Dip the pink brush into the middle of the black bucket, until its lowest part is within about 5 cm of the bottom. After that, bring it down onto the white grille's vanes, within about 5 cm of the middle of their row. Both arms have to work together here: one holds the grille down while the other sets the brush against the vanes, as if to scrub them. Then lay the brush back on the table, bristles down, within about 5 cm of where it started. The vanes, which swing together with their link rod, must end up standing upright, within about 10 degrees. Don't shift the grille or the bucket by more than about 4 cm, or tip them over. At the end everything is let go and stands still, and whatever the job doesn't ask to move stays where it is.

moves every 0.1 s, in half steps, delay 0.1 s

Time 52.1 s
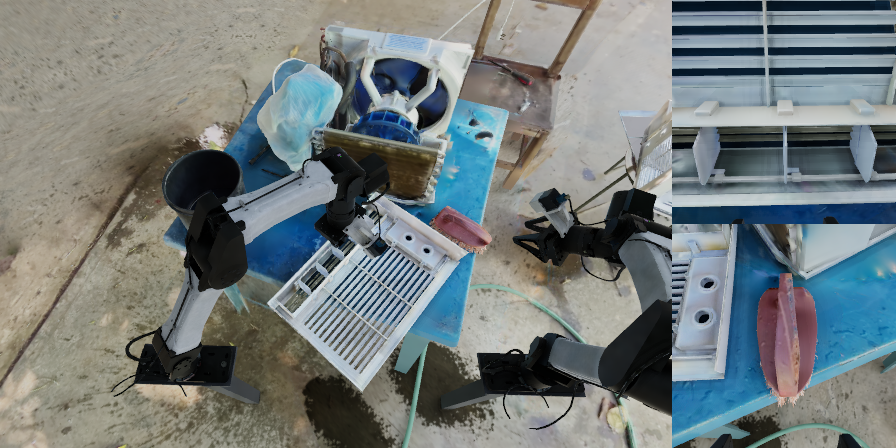C560 R602681349444566551569503572051 L502692352500600499434499425037

L500504500
hold
hold
hold
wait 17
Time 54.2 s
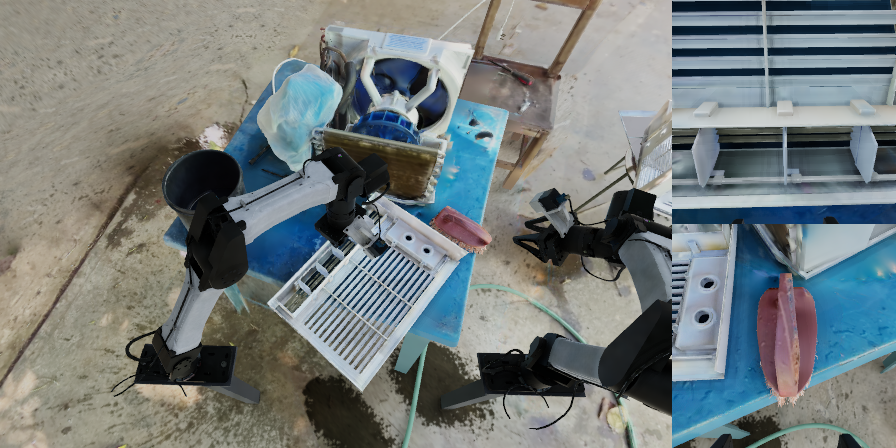C560 R602681349444566551569503572051 L502692352500600499434499425037

hold
hold
hold
hold
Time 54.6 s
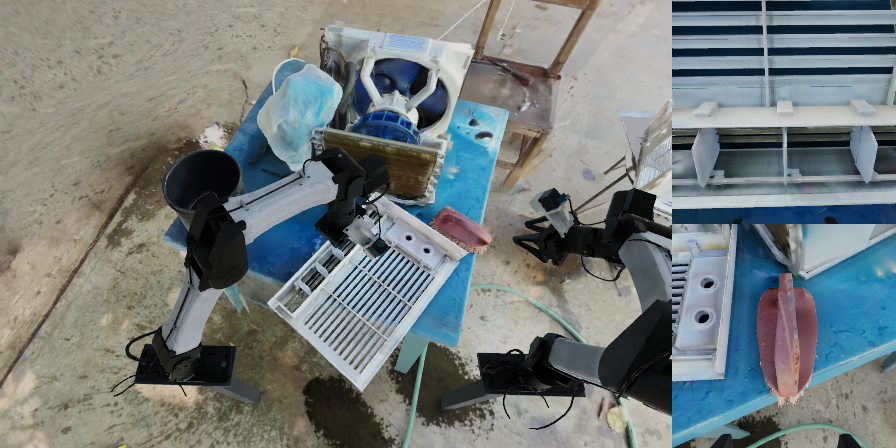C560 R602681349444566551569503572051 L502692352500600499434499425037

done
